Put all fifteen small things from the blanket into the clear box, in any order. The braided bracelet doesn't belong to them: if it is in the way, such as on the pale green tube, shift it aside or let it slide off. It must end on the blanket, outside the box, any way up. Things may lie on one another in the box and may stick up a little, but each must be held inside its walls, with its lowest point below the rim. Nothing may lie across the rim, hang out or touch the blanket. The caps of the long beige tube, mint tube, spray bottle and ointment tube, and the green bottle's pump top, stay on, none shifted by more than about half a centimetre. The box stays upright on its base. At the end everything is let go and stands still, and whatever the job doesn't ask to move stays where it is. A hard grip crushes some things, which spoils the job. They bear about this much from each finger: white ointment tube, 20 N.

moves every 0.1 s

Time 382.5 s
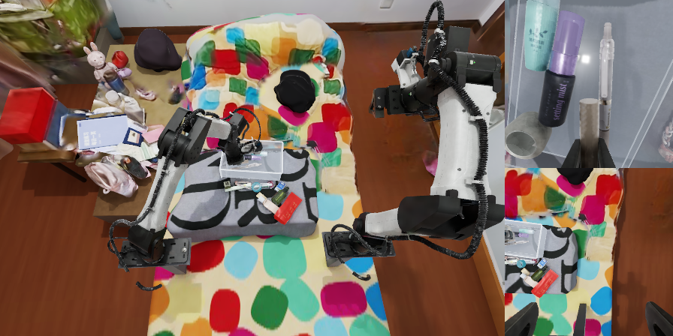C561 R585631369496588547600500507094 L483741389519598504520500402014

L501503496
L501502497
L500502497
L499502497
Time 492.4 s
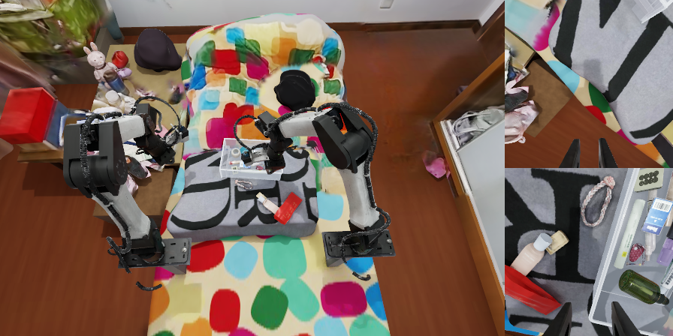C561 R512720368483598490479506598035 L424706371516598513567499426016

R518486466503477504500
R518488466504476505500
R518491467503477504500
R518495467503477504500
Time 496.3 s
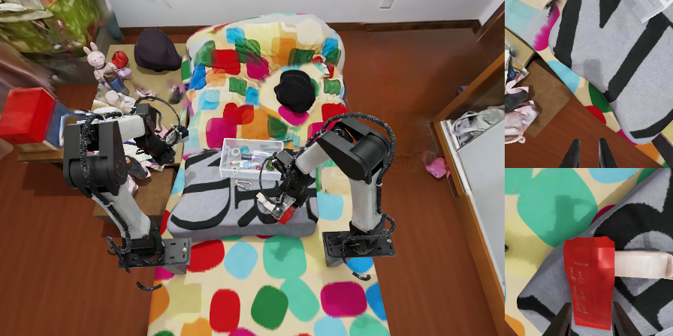C561 R530733337489598481420502560035 L424706371516598513567499426016

hold
R499502501501500501533
R499505500501499501533
R499508499501499501518
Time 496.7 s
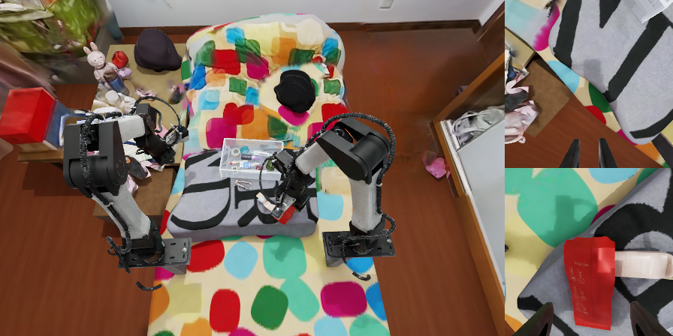C561 R530733337489598481420502560068 L424706371516598513567499426016

R499510498
R499511499501498501500
R500511499
R500509500
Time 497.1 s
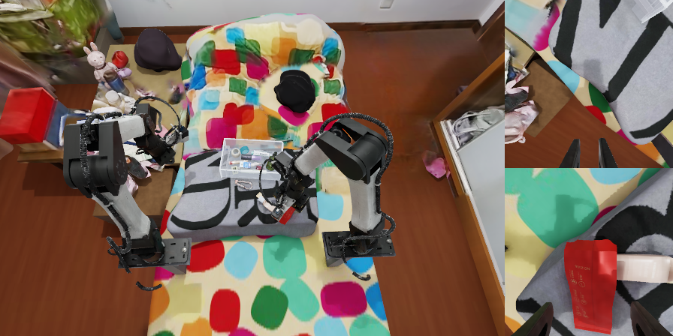C561 R530734337489598481420502559068 L424706371516598513567499426016

R500508500
R500507500
R500507500
R500506500
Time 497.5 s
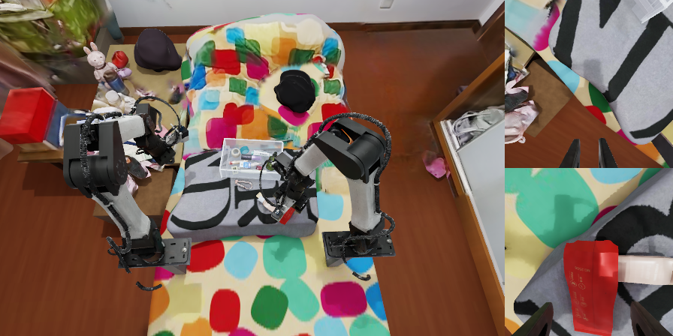C561 R530735337489598482419502559068 L424706371516598513567499426016

R499504501
R499501501
hold
hold
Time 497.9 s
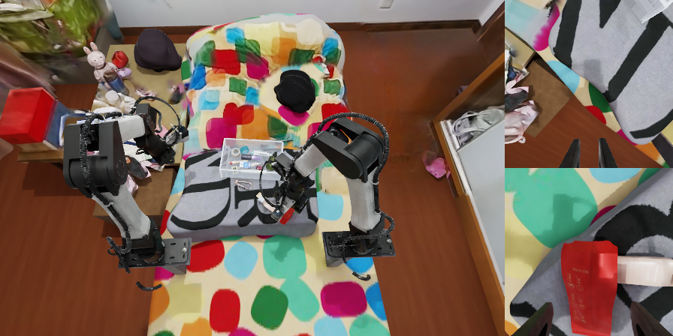C561 R529736337488598482419501559068 L424706371516598513567499426016

hold
R500507500
R500513500
R500515500
R500514501
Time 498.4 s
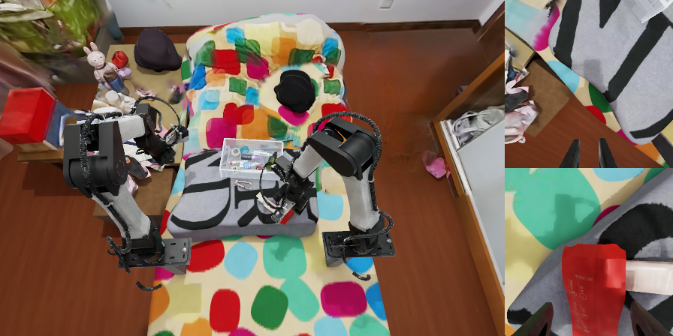C561 R530739336489598481419502559068 L424706371516598513567499426016

R498511503
R498510503
R499509502
R498508502
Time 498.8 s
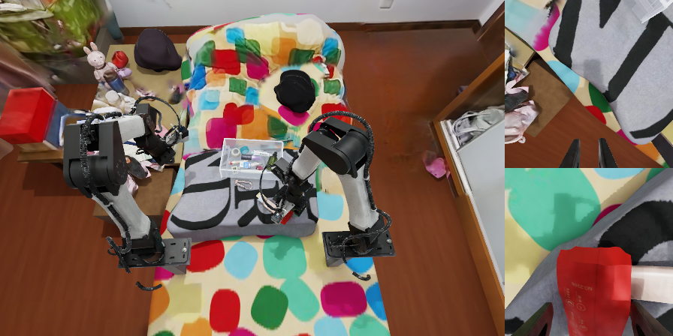C561 R530742336489598482419502559068 L424706371516598513567499426016

R498508502
R499509501
R499506502
R499504501
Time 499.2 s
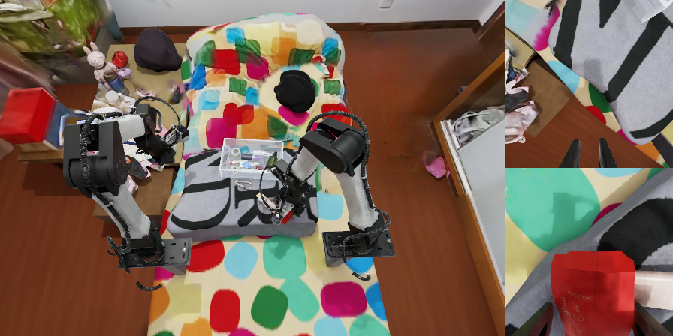C561 R530744336488598482419501559068 L424706371516598513567499426016

R499502501
R499502501
R499502501
R499502501
R499502501
R499502501
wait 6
R499501501500501500470
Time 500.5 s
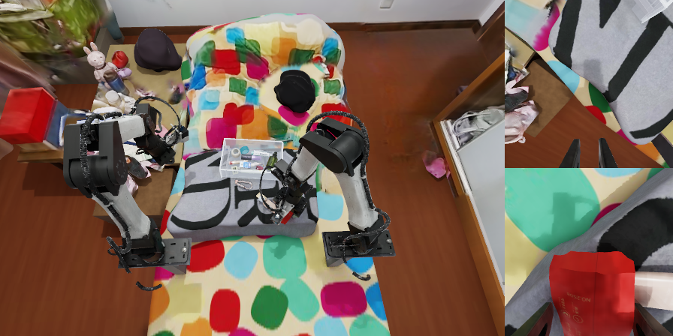C561 R530745337488598482419500559062 L424706371516598513567499426016

R499501501500501500470
R502501499499501499484
R502500498498501499486
R502500498498500499486
R502500498499500499486
R502500498
R502500498
R502500499
R502500499
R502500498
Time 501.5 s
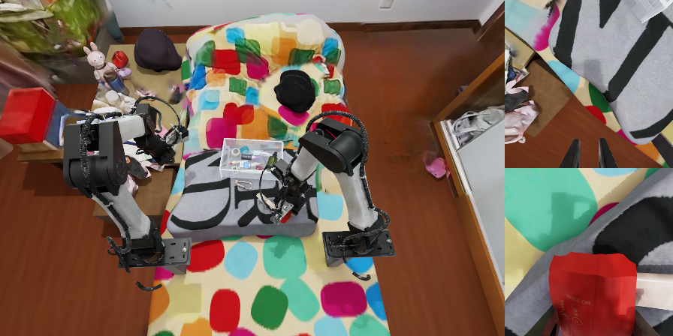C561 R529745337488598483419500559054 L424706371516598513567499426016

R502500498
R502500499
R502500499
hold
R500490500
R499480501
R499457501499501499490
R496435503
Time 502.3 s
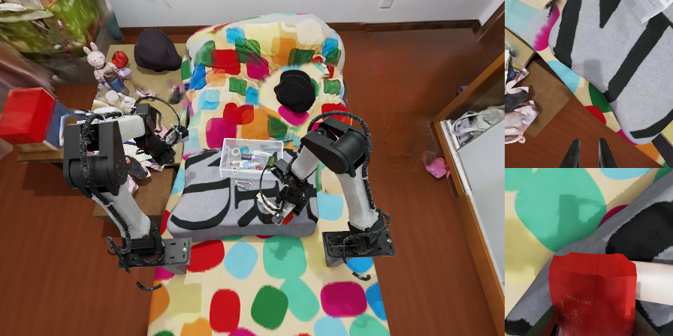C561 R531740335491597479419505558054 L424706371516598513567499426016

R483425516503510503490
R475427524503518503490
R471446527501523501490
R472461527499524500490
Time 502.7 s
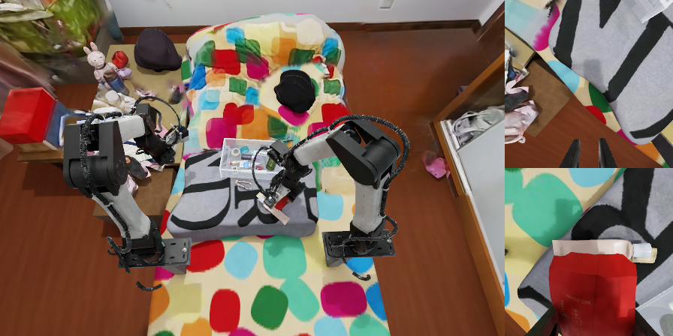C561 R523722343486598484428501569054 L424706371516598513567499426016

R472470526499522500490
R469477528500522500490
R467483529500522500490
R467486530500522501490
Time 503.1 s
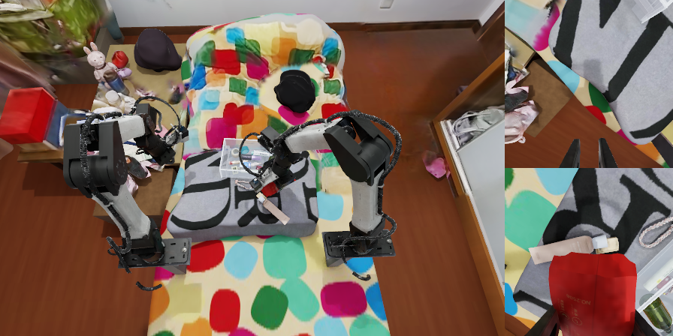C561 R515717352485598486443503582054 L424706371516598513567499426016

R465487531501521501490
R463488533502521501490
R462489534502521502490
R463490534502521501490
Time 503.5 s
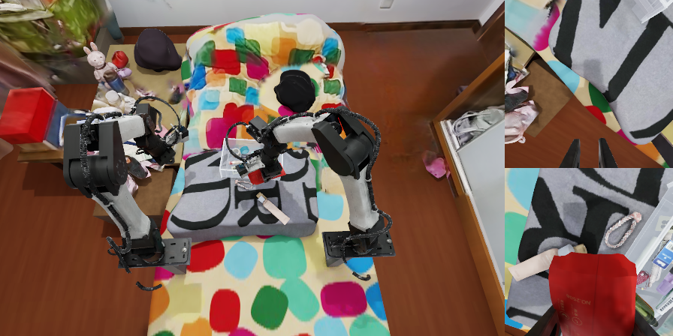C561 R505716362482598488460504591054 L424706371516598513567499426016

R464490535502522501490
R464490535503521501490
R464492535503521501490
R464493535504521500490
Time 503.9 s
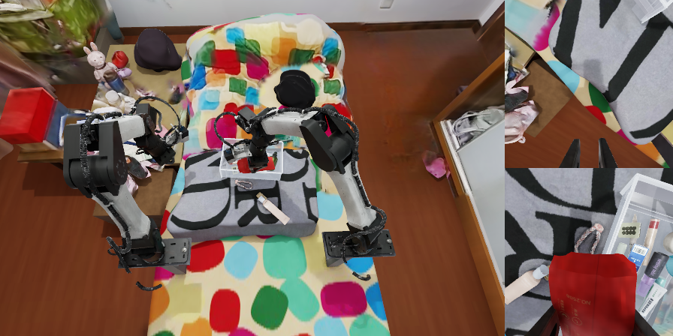C561 R494716372480598490478505597054 L424706371516598513567499426016

R465495536504521500490
R468504534504522500490
R470512532504523500490
R475515528504521499490
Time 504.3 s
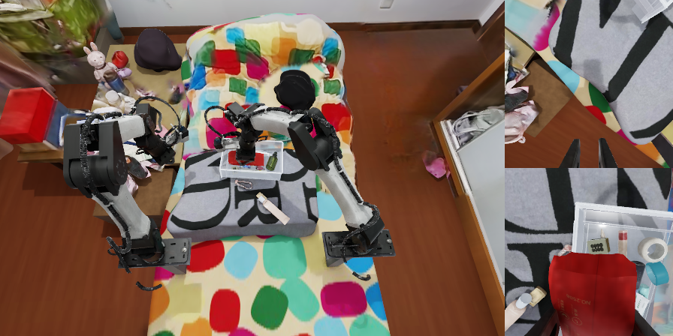C561 R485720381480598494497506600054 L424706371516598513567499426016

R483520520504515500490
R489519514505509501490
R491516512506505502490
R489514513507503503490
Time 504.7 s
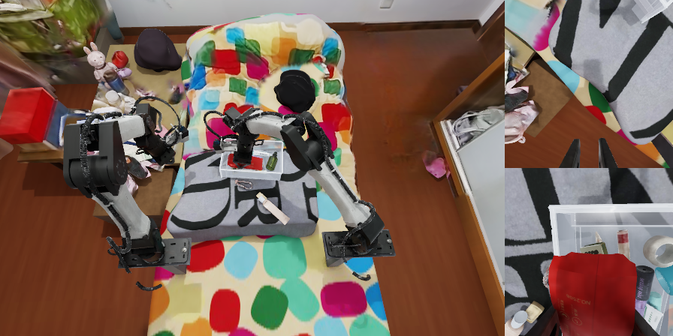C561 R484728382483598492506509599054 L424706371516598513567499426016

R489515513508502503490
R490513513508502503490
R490510513508501503490
R490511513508501503490
R490514514508501503490
R491516515508501503490
R492519516508501503490
R493520516508501503490
R493520516508501503490
R492520516508501503490
R492520516508501503490
R492520516508501503490
R492520516508501503490
R492520516508501503490
R492520516508501503490
R492520516508501503490
R492520516508501503490
R492520516508501503490
R492520516508501503490
R492520516508501503490
R492520516508501503490
R500500500500500500490
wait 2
R499501502
R499496503
R499490505
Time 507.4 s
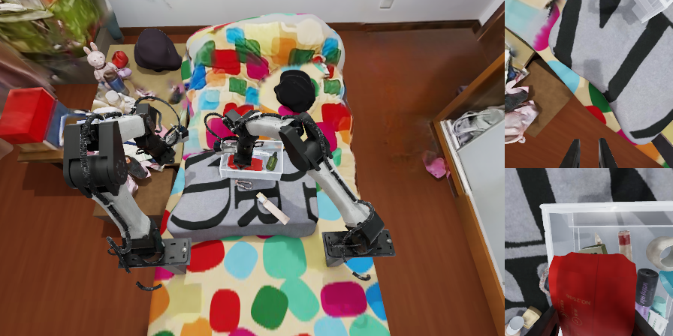C561 R484730382483598492507509599054 L424706371516598513567499426016

R493490514505501502490
R488490522509501504490
R486491526510501505490
R488497524510501504490
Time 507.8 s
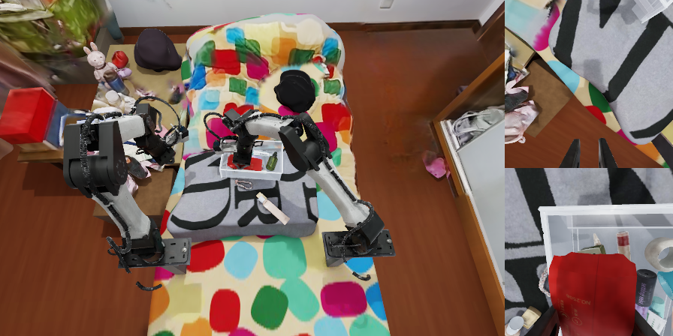C561 R484730382483598492507509599054 L424706371516598513567499426016

R488502523510501504490
R489503520509501504490
R489503520509501504490
R489501519509501505490
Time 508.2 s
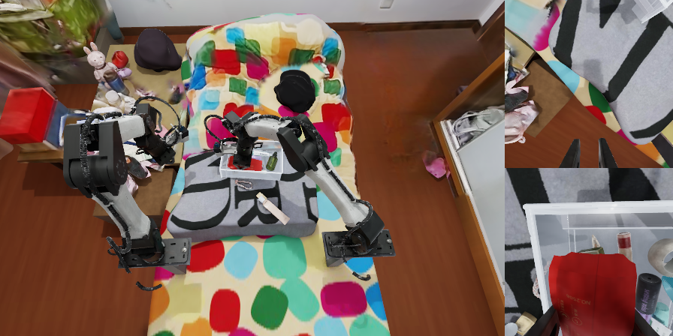C561 R484733383484598492507509599054 L424706371516598513567499426016

R489500519509501505490
R490501518509501504490
R492504515508501504490
R494505514507501503490
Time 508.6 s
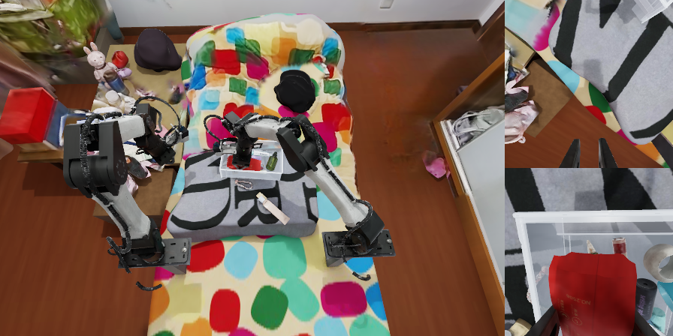C561 R483734384482598494507507600054 L424706371516598513567499426016

R494503514507501503490
R493500515507501503490
R493497515507501503490
R493496515507501503490
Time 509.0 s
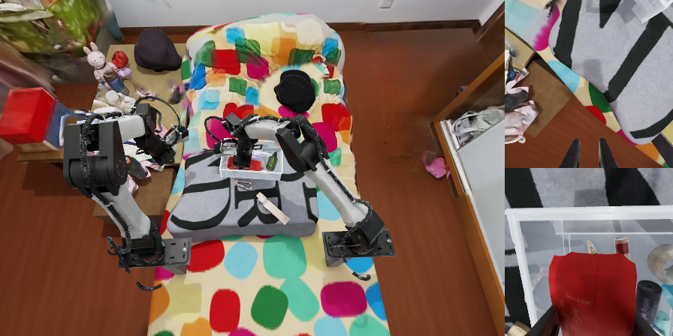C561 R483736384482598494507507600054 L424706371516598513567499426016

R493496515507501503490
R494496513507501503490
R495497510505501502490
R497497507503501501490
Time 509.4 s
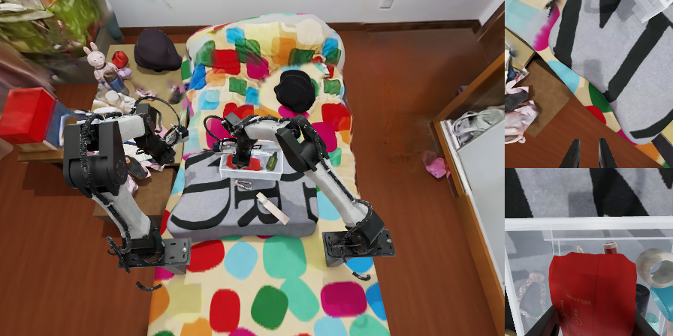C561 R482736386481598499507503600054 L424706371516598513567499426016

R497496504
R498496502
R498496502
R498496502
R498496502
R498496501
R498496501
R498496501
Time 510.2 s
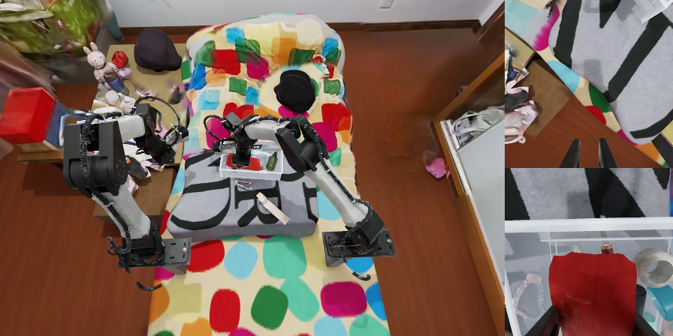C561 R482736387481598500508502600054 L424706371516598513567499426016

R498497501
R499497501
hold
hold
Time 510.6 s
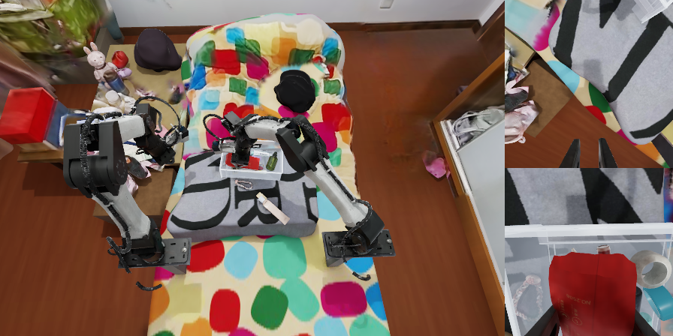C561 R481735387480598501508501600054 L424706371516598513567499426016

hold
R500499499500500500514
R500499499500500500509
R499489501500500500506
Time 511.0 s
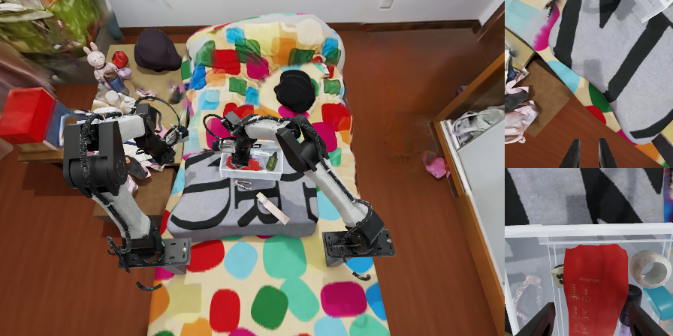C561 R481735387480598501508501600063 L424706371516598513567499426016

R498480502
R499459500500501500500
R501441498500503500500
R512442485500507500500
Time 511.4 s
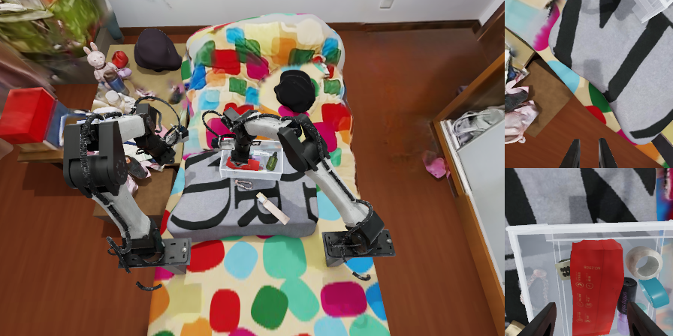C561 R481729387481598500509502600062 L424706371516598513567499426016

R518446476501510501500
R523460468501512501500
R522479466501513501500
R519492466502513502500
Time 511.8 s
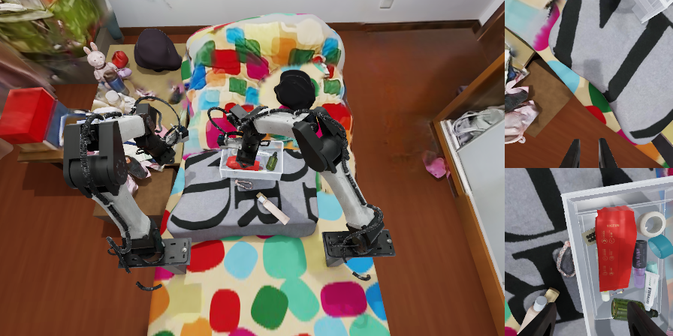C561 R490717376482598499521504598062 L424706371516598513567499426016

R520497466503514502500
R519496469504514503500
R516493472506514504500
R515493473506514505500
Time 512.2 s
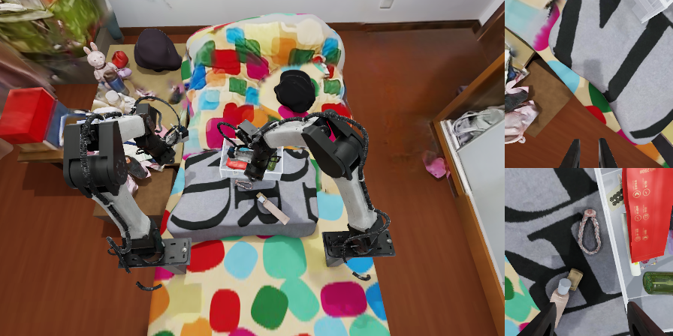C561 R499719363485599500533505594062 L424706371516598513567499426016

R516496472506514505500
R517500472505515504500
R517503472505515504500
R516509474505515504500
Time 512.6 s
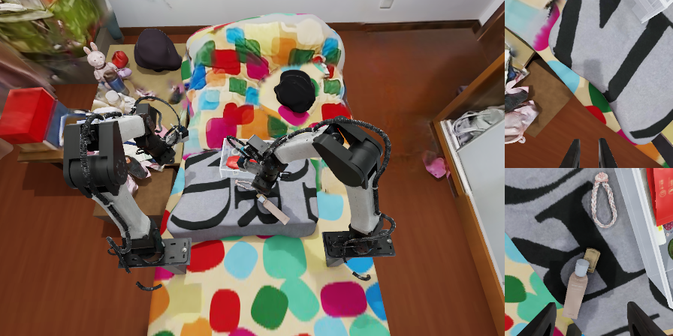C561 R507721352485599503546504589062 L424706371516598513567499426016

R516513475505515504500
R513515479505514504500
R507509487505511504500
R502509495506510505500
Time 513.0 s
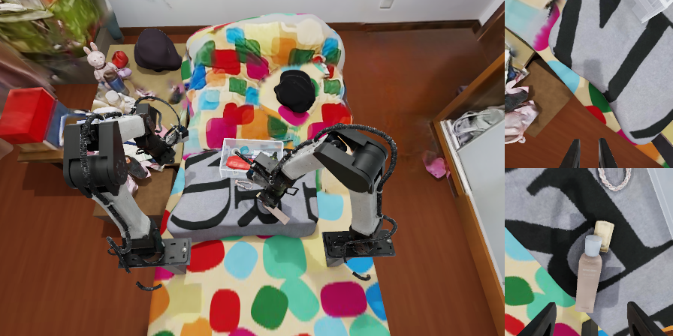C561 R513727343487599505556503583062 L424706371516598513567499426016

R498510501506509505500
R499512501505508504500
R501513499504506503500
R504516497503505501500
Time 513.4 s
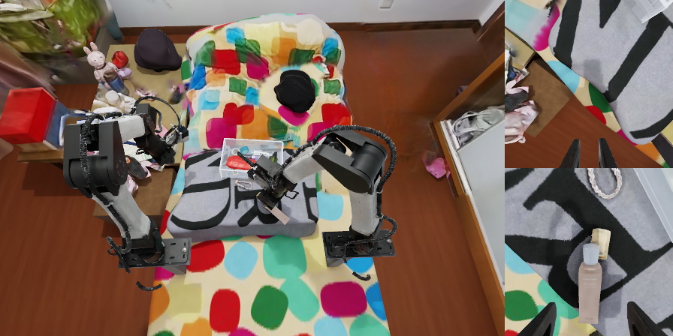C561 R512728344483598510562503578062 L424706371516598513567499426016

R507518495502504499500
R508517495501503499500
R507516495501503499500
R507515495502503499500
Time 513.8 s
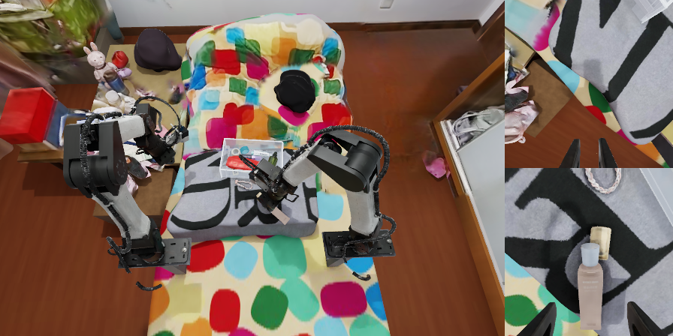C561 R513731344483598511565503576062 L424706371516598513567499426016

R508515495501502498500
R508512495
R507510495
R507508496
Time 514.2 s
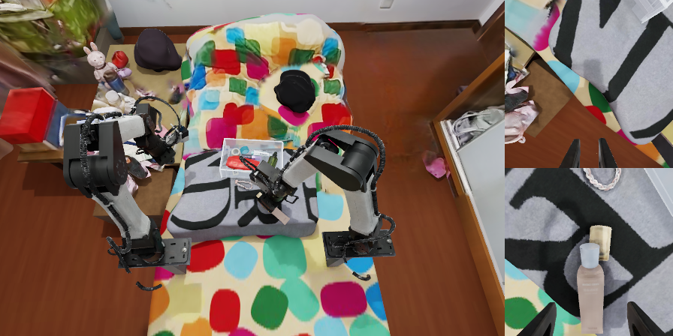C561 R513733343483598511566503575062 L424706371516598513567499426016

R507508496
R508508495
R508508495
R507507496
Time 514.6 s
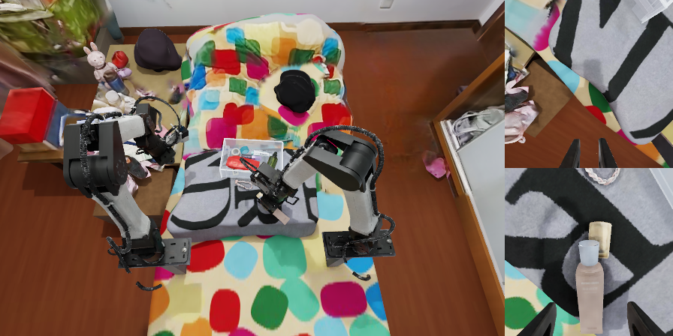C561 R514734342484598511566502575062 L424706371516598513567499426016

R504504498
hold
hold
hold
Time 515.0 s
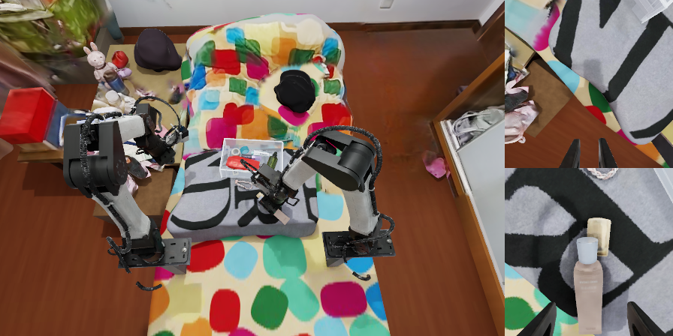C561 R514735342485598512566501575062 L424706371516598513567499426016

hold
hold
R500508499500499500485
R499515500500498500485
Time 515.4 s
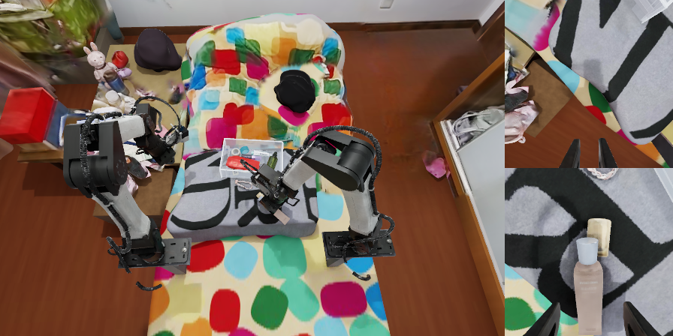C561 R514736342485598512566501575052 L424706371516598513567499426016

R499517500500498500492
R499516500
R497511502
R496510502
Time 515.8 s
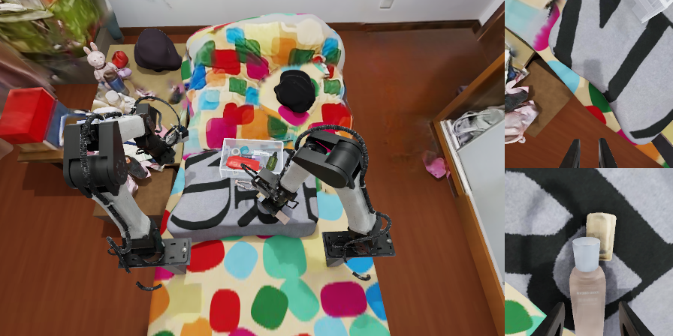C561 R515741342486598512566501575048 L424706371516598513567499426016

R497509501
R498509501
R498506501
R498507501
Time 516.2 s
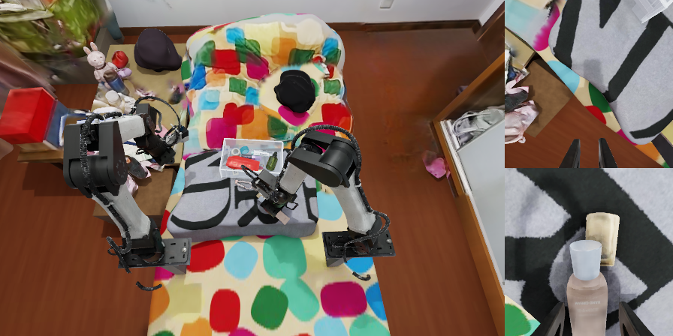C561 R515744342485598512566501575048 L424706371516598513567499426016

R498507501
R498506501
R498503501
R497500501
